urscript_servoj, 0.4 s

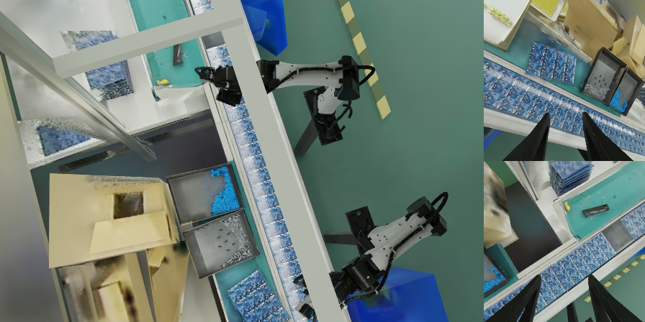R joints -17 84 83 -59 11 11, 331 -370 225, 41 -33 -85, -54 -84 6, 67. L joints 20 62 61 -51 15 -17, 285 290 210, 63 -4 -77, 40 -83 38, 46. Camera 414 100 1706, -5 -15 -99, -95 30 0
servoj([-0.3053, 1.4617, 1.4434, -1.0252, 0.1928, 0.1969]) # right
rq_move(74) # right
servoj([0.3520, 1.0904, 1.0582, -0.8905, 0.2593, -0.3027]) # left
rq_move(130) # left

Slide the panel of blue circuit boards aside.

servoj([-0.3384, 1.6017, 1.4458, -0.8581, 0.3781, 0.4117]) # right
rq_move(76) # right
servoj([0.3807, 0.9930, 0.8338, -0.5722, 0.3149, -0.5915]) # left
